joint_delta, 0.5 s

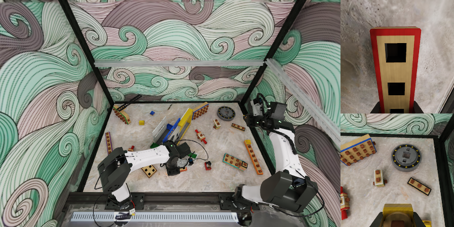R joints -20 78 75 -41 -19 -16, 377 -384 259, 75 7 -65, 8 -100 -2, 30. L joints -60 95 64 -55 2 20, 146 46 61, -1 -6 -100, -98 -19 2, 31. Camera -116 52 876, 65 1 -76, 0 -100 -1

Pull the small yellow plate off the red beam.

R480508539436534499470 L492529492513485498469
